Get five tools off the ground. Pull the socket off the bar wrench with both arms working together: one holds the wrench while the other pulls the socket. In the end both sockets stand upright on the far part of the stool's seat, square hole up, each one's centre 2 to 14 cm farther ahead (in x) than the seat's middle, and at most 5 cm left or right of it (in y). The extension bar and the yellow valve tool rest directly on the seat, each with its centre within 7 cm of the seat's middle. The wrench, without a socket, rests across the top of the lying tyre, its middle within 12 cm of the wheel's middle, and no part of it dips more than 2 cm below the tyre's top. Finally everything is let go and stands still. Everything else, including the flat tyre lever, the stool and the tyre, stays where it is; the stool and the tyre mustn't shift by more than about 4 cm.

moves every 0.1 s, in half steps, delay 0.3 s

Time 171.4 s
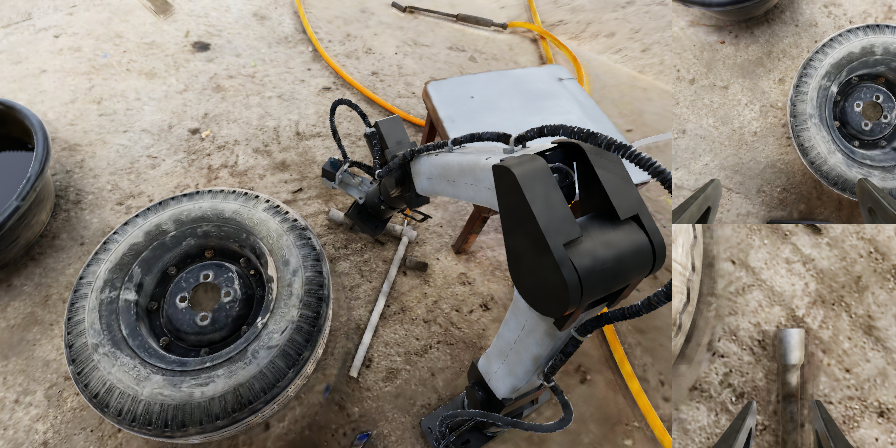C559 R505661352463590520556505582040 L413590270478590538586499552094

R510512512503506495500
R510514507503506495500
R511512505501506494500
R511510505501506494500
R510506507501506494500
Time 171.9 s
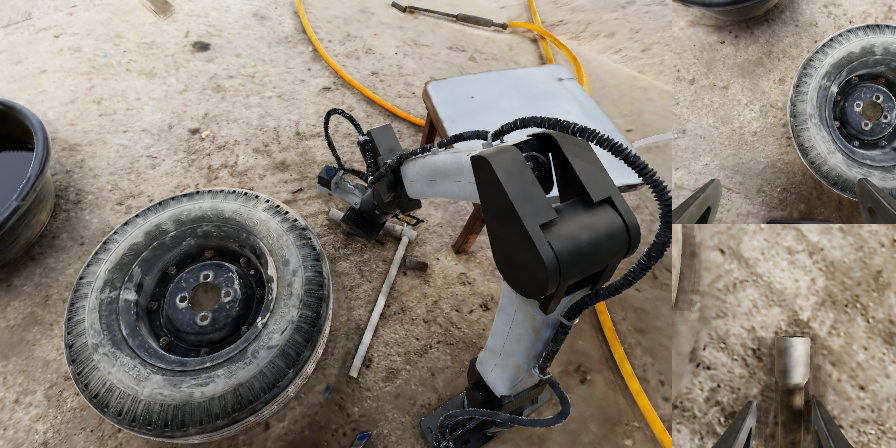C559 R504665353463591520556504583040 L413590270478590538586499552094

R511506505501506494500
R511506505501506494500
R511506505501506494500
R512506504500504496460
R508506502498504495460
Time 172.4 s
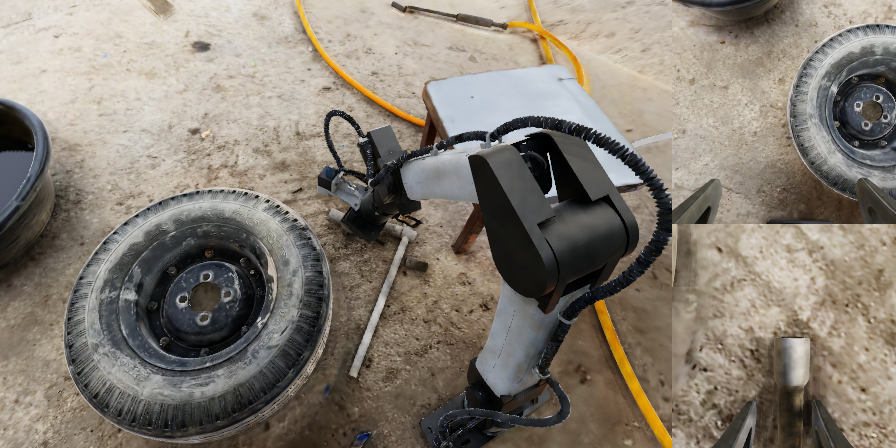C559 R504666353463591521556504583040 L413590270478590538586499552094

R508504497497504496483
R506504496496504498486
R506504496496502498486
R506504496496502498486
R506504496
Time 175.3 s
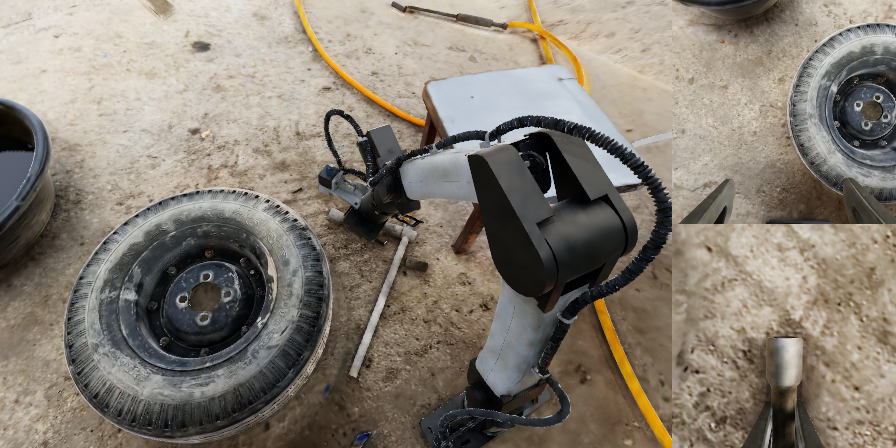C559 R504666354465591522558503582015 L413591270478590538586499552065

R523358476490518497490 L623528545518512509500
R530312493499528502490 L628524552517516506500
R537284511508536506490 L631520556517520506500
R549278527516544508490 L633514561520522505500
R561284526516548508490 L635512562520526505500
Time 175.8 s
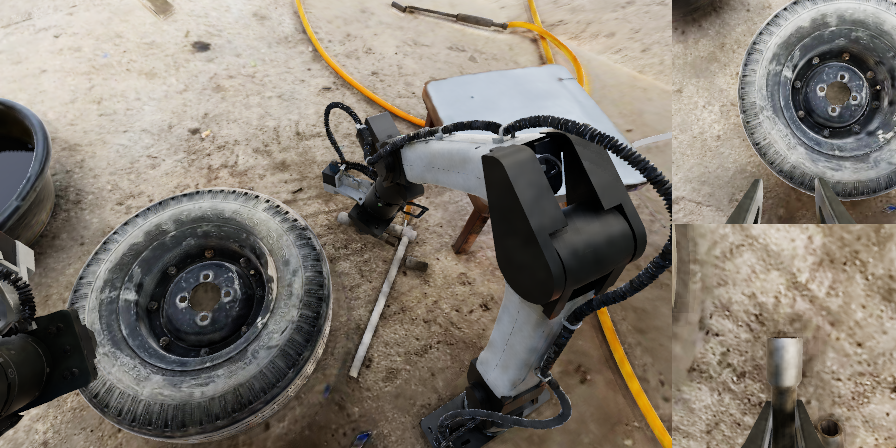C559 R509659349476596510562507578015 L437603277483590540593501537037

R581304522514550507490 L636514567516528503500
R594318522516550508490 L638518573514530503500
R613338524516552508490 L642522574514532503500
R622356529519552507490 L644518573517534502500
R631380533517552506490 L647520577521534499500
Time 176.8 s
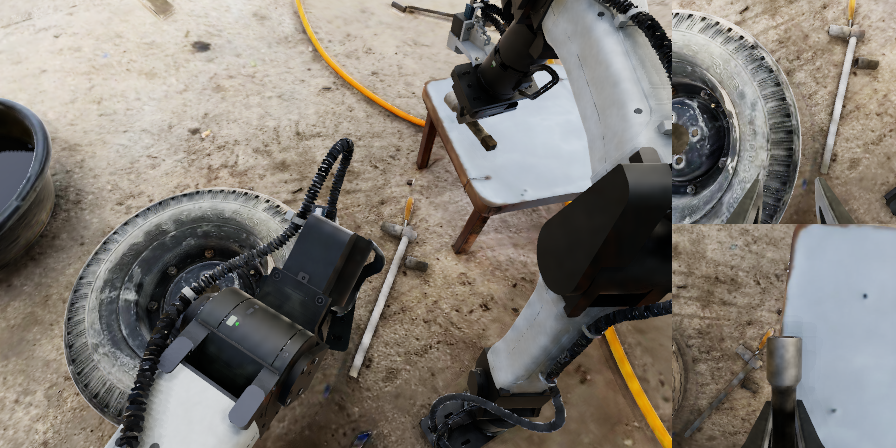C559 R550606367491595530597502522015 L497622295505588548598504482037

R607502559530524497490 L584596555515528496500
R581514558529516496490 L561614535506522501500
R542516541523508498490 L538594519502516501500
R521514530521502499490 L528568511500512500500
R507492530523498498490 L522530509502508496500
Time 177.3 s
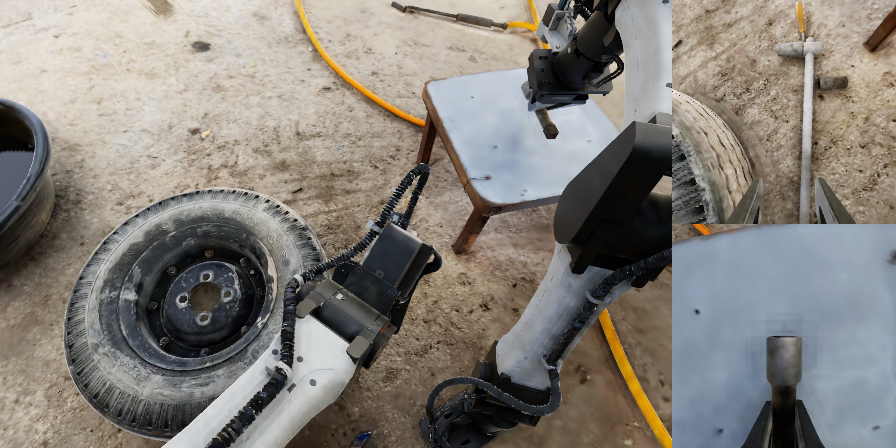C559 R580610374501595532600501493015 L514641306512585552593508465037

R503488526521498499490 L521510508504506496500
R500490527518498500490 L518504504502506496500
R499494524518498500490 L514506503502506496500
R499498524518498500490 L513506500501506498500
R498500521516498499490 L513506500
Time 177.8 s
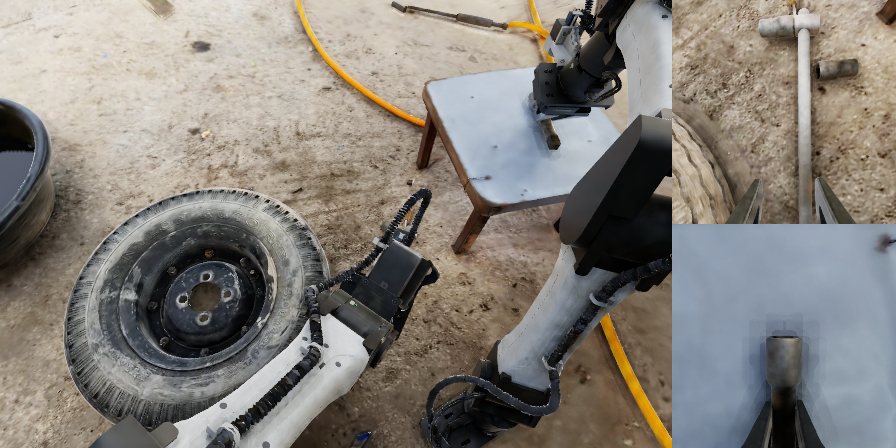C559 R584615375502594533599501490015 L516652307512585551592509462037

R498500521513498500490 L510508498
R498502521513498502490 L508508497
R499502520513498502490 L505504498
R497502519513498502490
R497502519513496502521
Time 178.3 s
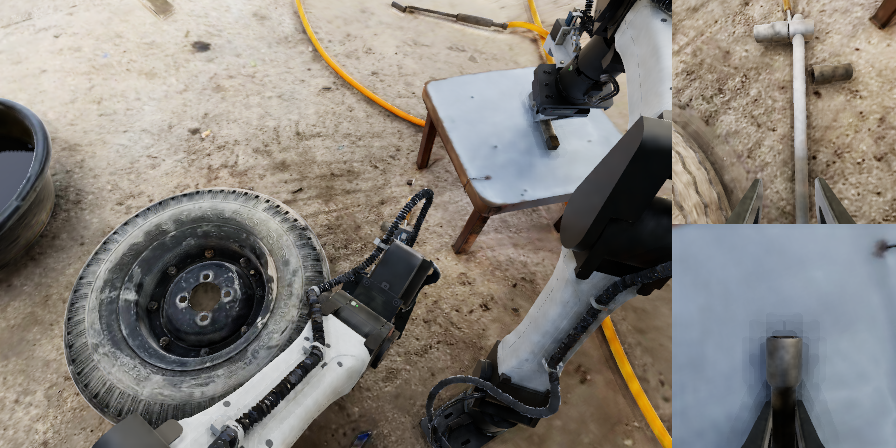C559 R584615376503594535600501490015 L517652307514585551591509460037

R497500519511496501521
R497498519511498501517
R503498517512498499500
R503498517512498499500
R501498516509498500500
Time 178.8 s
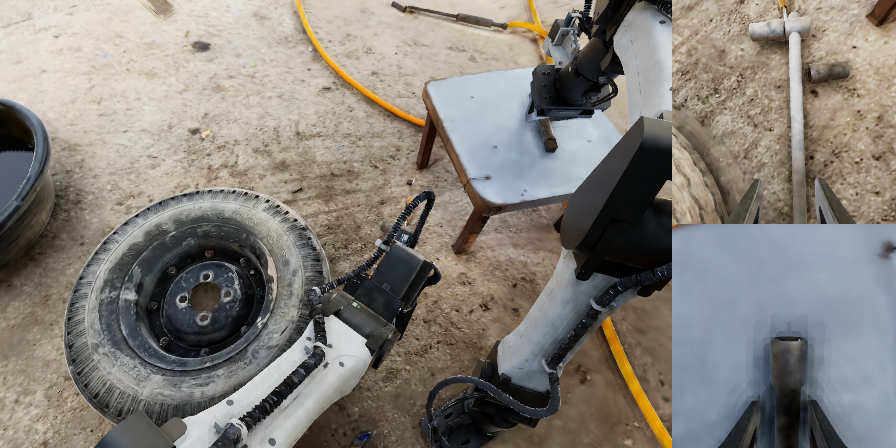C559 R583616376502593536600502491035 L517653307514585551591509460037

R501498516509498500500
R503498517509498500500
R503498517509498500500
R501498516509498500500
R501498516509498500500
R503498517509498500500
R503498517509498500500
R501498516509498500500
R503498517509498500500
R501498516509498500500
R501498516509498500500
R503498517509498500500
R503498517509498500500
R501498516509498500500 L515502510504498497500
R501498516509498500500 L531506520508498493500
R503498517509498500500 L532532525505498494500
R503498517509498500500 L525548530503498495500
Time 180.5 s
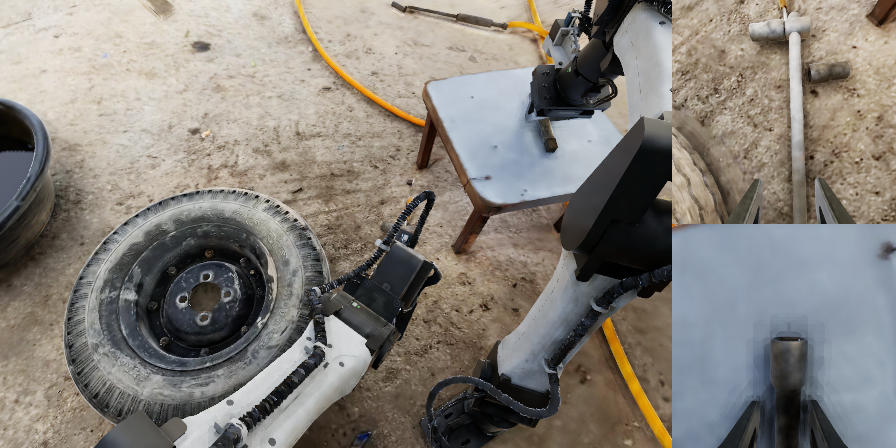C559 R583616376502593536600502491035 L518653307514585551591509459037

R501498516509498500500 L511544528502496496500
R503498517509498500500 L505534522502496496500
R501498516509498500500 L503512521504496496500
R503498517509498500500 L503504521505496494500
R503498517509498500500 L501502516504496496500
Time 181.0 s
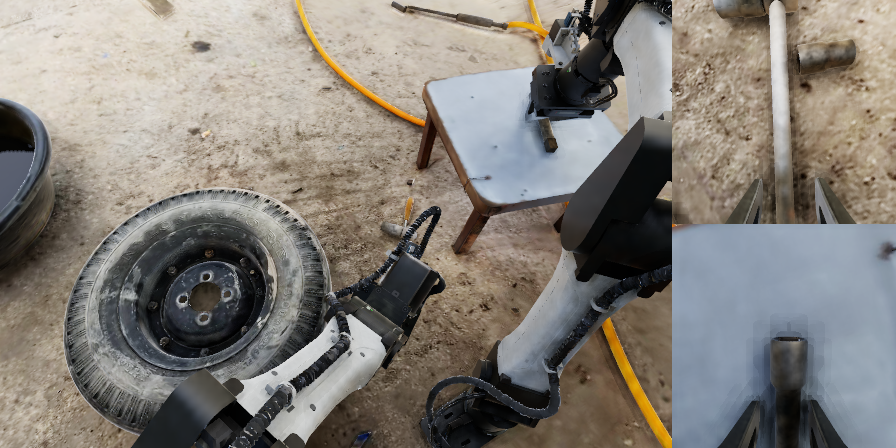C559 R583616376502593536600502491035 L521664308513587548590510458037

R501498516509498500500 L499502515503496495500
R503498517509498500500 L498500513
R501498516509498500500 L496500512
R503498517509498500500 L496500512
R503498517509498500500 L495500511
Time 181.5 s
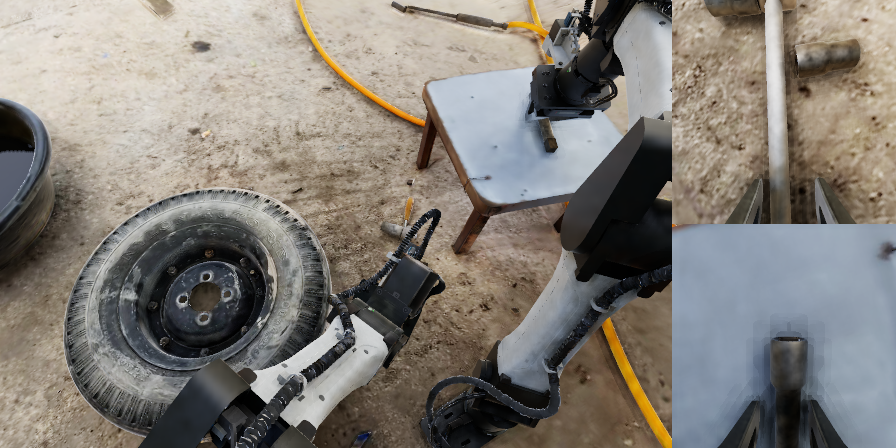C559 R583616376502593536600502491035 L522666309514586549590509458037

R503498517509498500500 L496500509
R501498516509498500500 L496498509
R501498516509498500500 L496500509501496498464
R501498516509498500500 L494500508501496498464
R503498517509498500500 L498500504499498497486
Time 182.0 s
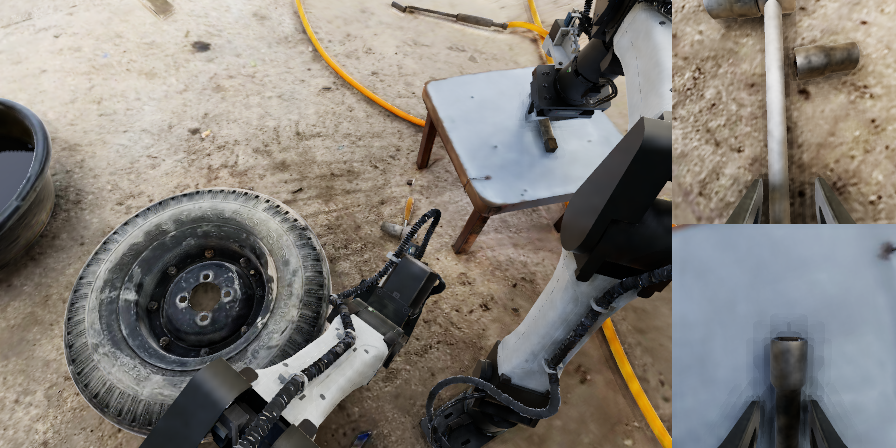C559 R583616376502593536600502491035 L522666309515586550590509458037

R503498517509498500500 L502500501500500500488
R503498517509498500500 L502500501500500500488
R501498516509498500500 L502500501500502500488
R503498517509498500500 L502480501
R501498516509498500500 L502460501
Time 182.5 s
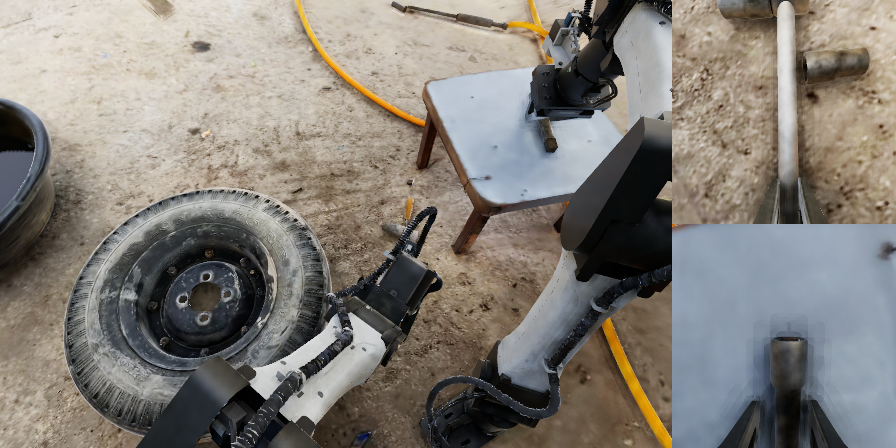C559 R583616376502593536600502491035 L521666310514585550591509460013

R501498516509498500500 L502438501
R503498517509498500500 L502416501
R501476512514498498509 L503378517512490490490
R499452506520498496509 L502340537525478481490
R496424498528498494506 L503302562545462467490
R494396490534498490500 L505266589566448452490
R477380473537514494500 L503246606583438445490
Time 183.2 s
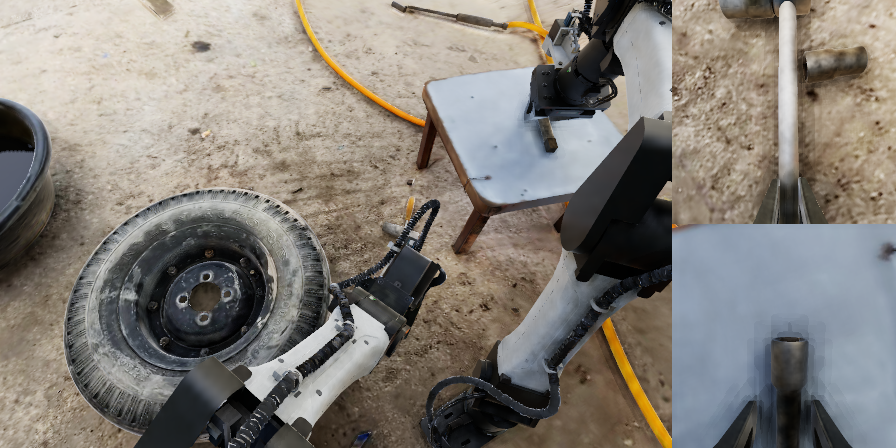C559 R583616376501593537600502491041 L521664310512588546591508460013

R460366463539528497500 L503236615594432440490
R425376449541540502500 L503236615601428436490
R389390445542544505500 L502234610604426433490
R367408448545546509500 L501232603608426431490
R368412460551552510500 L502234595611428430490
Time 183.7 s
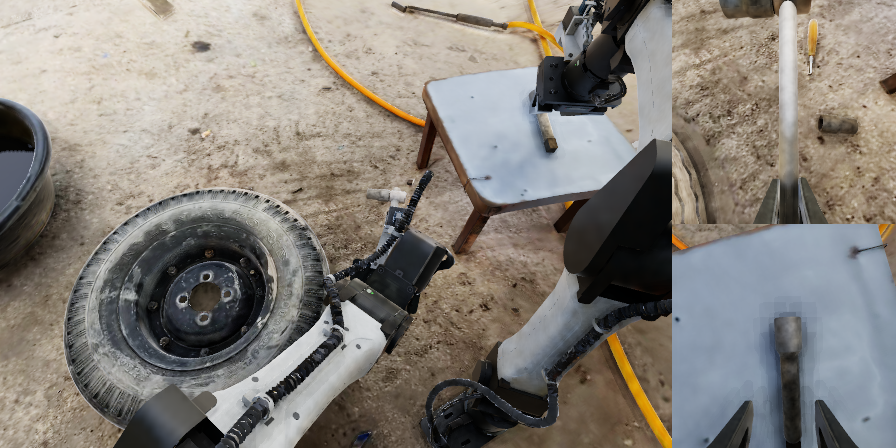C559 R581607371507590543598501482044 L521649319511577563599499484013

R371420468555556511500 L495248596614430422490
R371426472556558517500 L486272596614430418490
R371432472556558523500 L470352583602432423490
R373436473554558531500 L457416568593434430490
R375438474550558538500 L457470557574442445490
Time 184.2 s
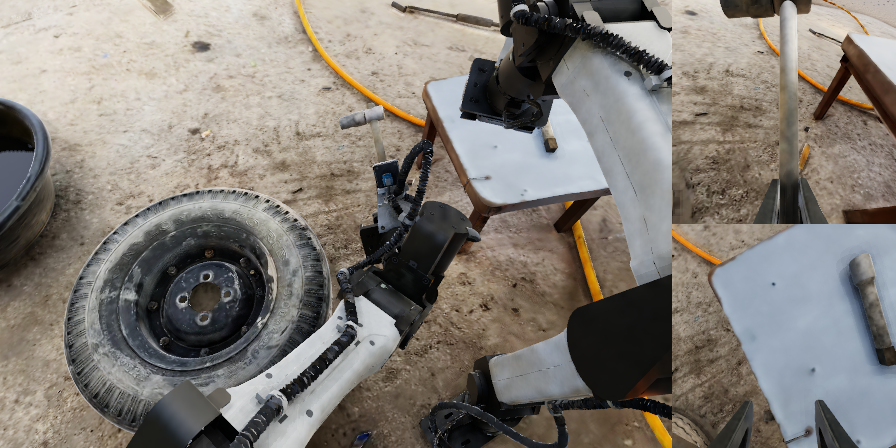C559 R551599359515585551593506463044 L524626337500538592595472512013

R376446475544556542500 L457496555558452455490
R375452483536554540500 L459458547548462461490
R371454486533550541500 L463412540546470465490
R360460498530542539500 L469374523544476466490
R355466509531534537500 L478370509540482468490
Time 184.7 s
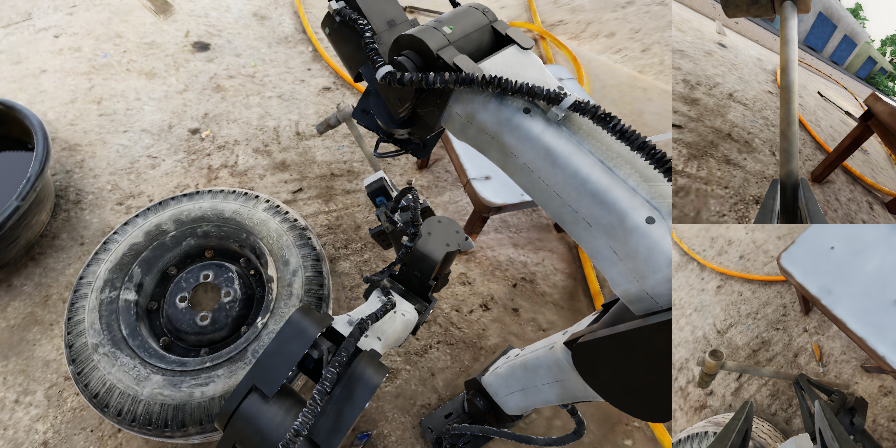C559 R520596352518576563580526446044 L525639353479511597584450524013

R375484532525526530500 L481390497532486476490
R398500548522518524500 L483406494528488480490
R454502544515514514500 L485410495525490481490
R489494535513510509500 L485412495525490481490
R505472522513508511500 L489416495521492484490
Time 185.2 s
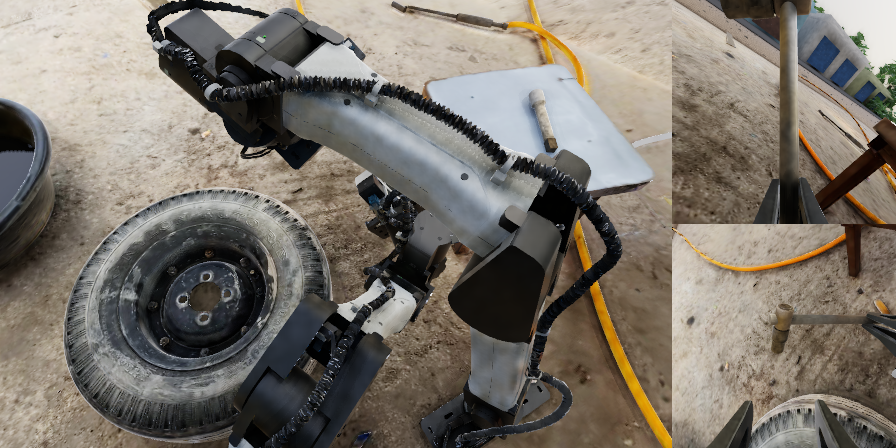C559 R487598355517571568563545437044 L522636358473504596578442525013

R506462519514506512500 L493426496520494487490
R505464513513504511500 L496438496513496491490
R501462512513502509500 L499452497509500495490
R501464512513502509500 L501466498
R502464510513502509500 L504472497
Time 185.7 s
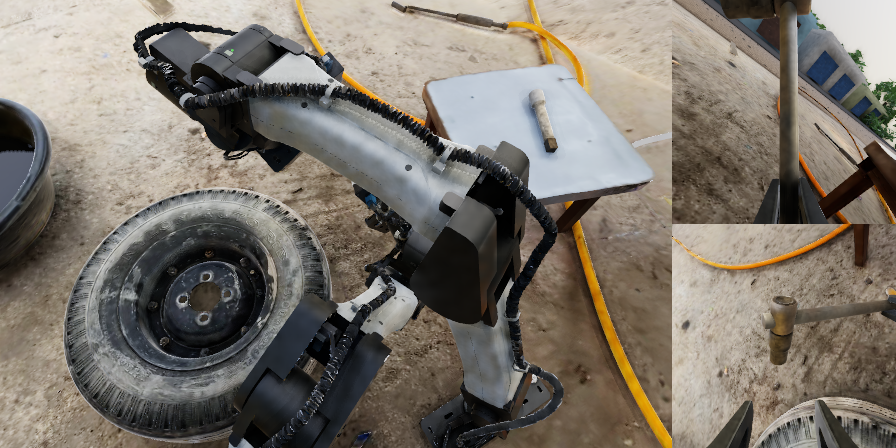C559 R484604358520571567560545434044 L521631358468498595573436524013

R503466508512502508500 L503480499
R504470504510502507500 L503494499
R505472503506502505500 L504508502
R505476498504500504500 L504516502
R504478497504500506500 L504516502
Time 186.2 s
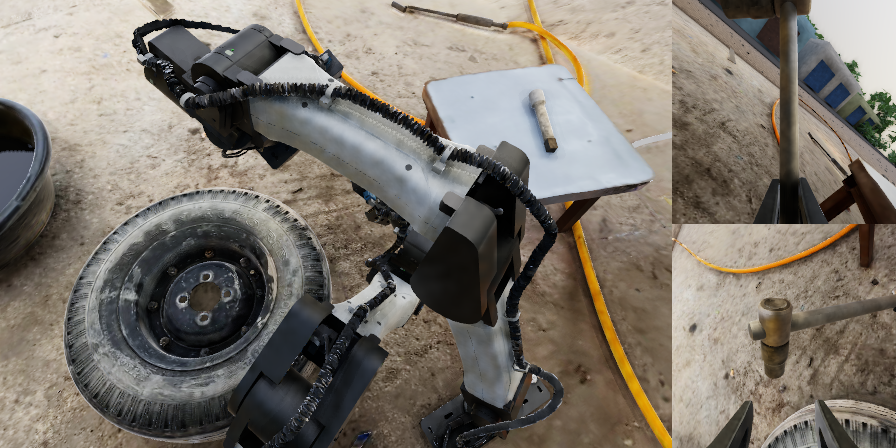C559 R483603360519569570559548436044 L520624358467495594571433522013

R504480497 L504516502
R502486496 L504516502
R500496500 L504516502
R497504501 L504516502
R497506501 L504516502
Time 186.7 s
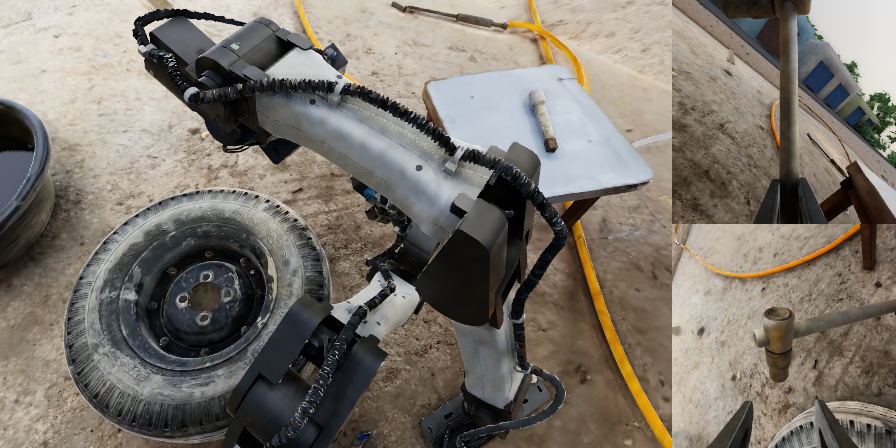C559 R484599360518568571558552437044 L520623358466495594571433521013

R497506501 L504516502
R497506501 L504514502
R497506501 L504514502
R497506501 L502516501
R497506501 L502514501
R497506501 L502512501
R496506500 L500512500
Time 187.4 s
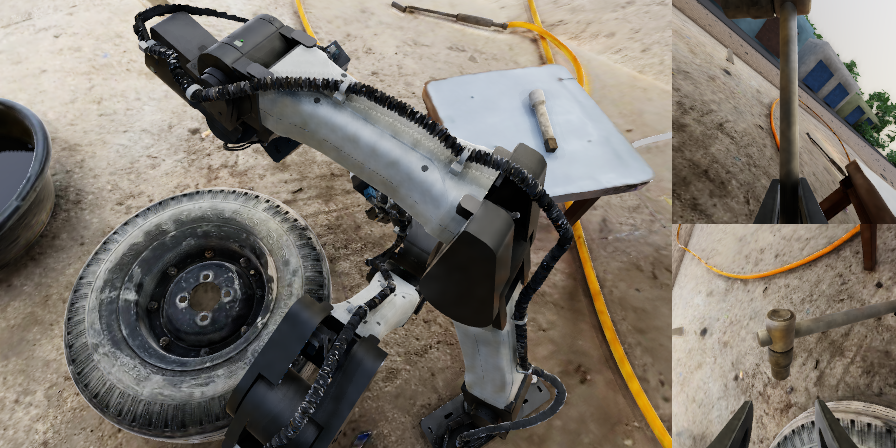C559 R484599360518567572557552437044 L520623358467495594571433521013

R497506501 L500510500
R497506501 L500510500
R497506501 L500510500
R498506499 L500510500
R498506499 L500508500
R498506499 L500508500
R498506499 L500508500
R498506499 L500508500
R498506499 L500506500
R498506499 L500506500
R498504499 L500506500
R498504499 L500506500
R498504499 L500506500
R498504499 L500506500
R498504499 L500506500
L500504500
L500504500
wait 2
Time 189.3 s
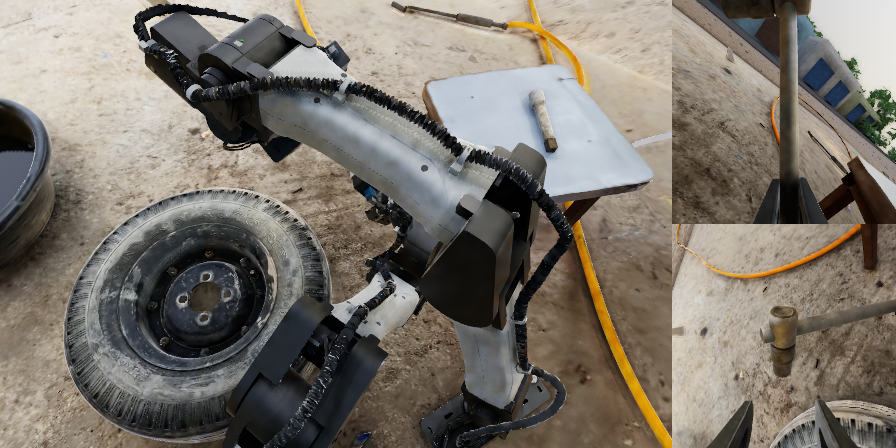C559 R484599360517568572557552437044 L520624358468496595572434522013

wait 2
R492500525505496507500
R481502548513492515500
R500526563510494512500
R527546562504496504500
R532534547504498502500
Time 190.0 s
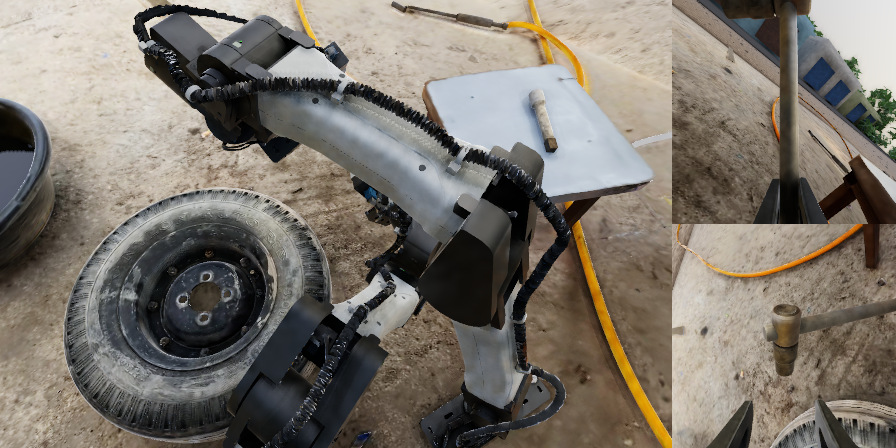C559 R483599361516567572557554437044 L520625358468496595572434522013

R526510533504498504500
R508480515508496506500
R502474505508496506500
R501474498506496505500
R504476496504496504500
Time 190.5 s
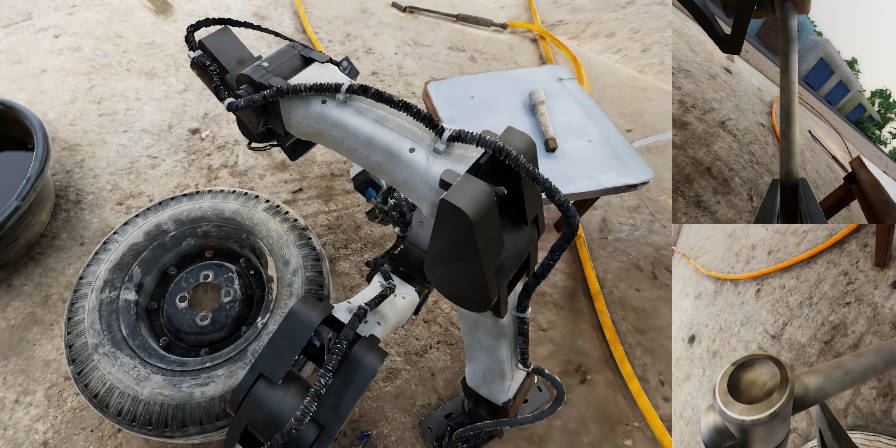C559 R488612371518569571555552435044 L520625358468496595572434522013

R504476496505496503500
R504476496505496503500
R504476496505496503500
R504476497
R501484498
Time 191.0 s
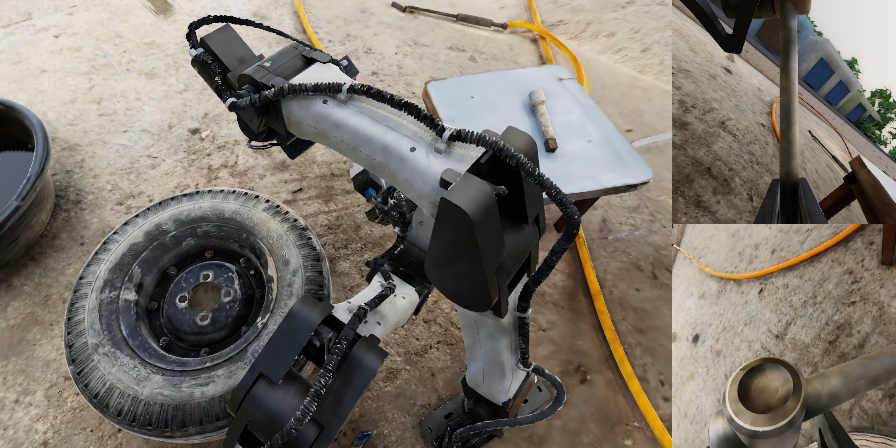C559 R488611372517568571555553436044 L520625358468496595572434522013

hold
R500506500498500499460
R500506500498500499460
R500506500498500499478
R500506500498500499480
